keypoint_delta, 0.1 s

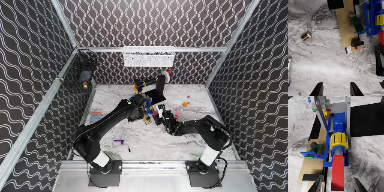R 92 828 476, -47 50 73, 88 17 45, 44. L -47 740 406, 12 95 28, 96 -18 22, 38. Camera 900, 0 78 63, 100 0 0

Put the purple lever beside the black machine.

R501490518492508483481517480 L475515469491503496497497505
